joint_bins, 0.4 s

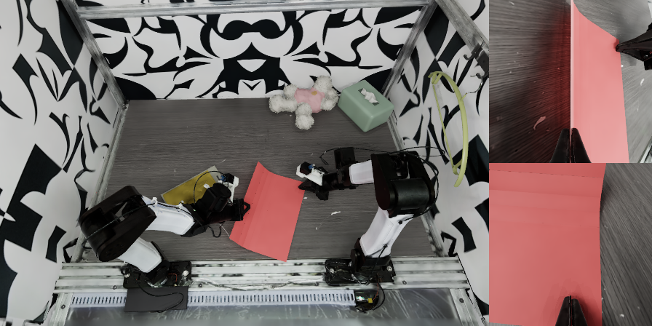R joints 3 102 37 -6 -47 -65, 291 -167 15, 19 74 -64, 97 -24 1, 0. L joints -51 84 20 26 6 -46, 206 32 42, 41 -66 -63, -27 -75 61, 1. Camera -195 20 944, 54 2 -84, -1 -100 -3

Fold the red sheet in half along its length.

128 128 128 128 128 128 0 110 119 152 80 103 133 0
